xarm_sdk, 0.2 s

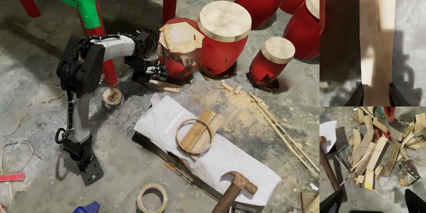R 274 -352 312, 48 2 -87, 2 -100 -1, 94. L 372 475 14, 18 -17 -97, -69 -73 0, 36. Camera 154 5 797, 23 38 -89, 85 -52 -1
right.set_servo_cartesian([274.3, -352.3, 312.3, -179.5, -29.0, 0.7])
right.set_gripper_position(850)
left.set_servo_cartesian([372.1, 474.9, 14.0, -179.8, -14.2, -43.4])
left.set_gripper_position(325)

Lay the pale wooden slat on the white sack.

right.set_servo_cartesian([274.2, -352.3, 312.4, -179.4, -29.0, 0.7])
left.set_servo_cartesian([361.7, 472.2, 49.5, -180.3, -13.8, -41.7])
left.set_gripper_position(0)
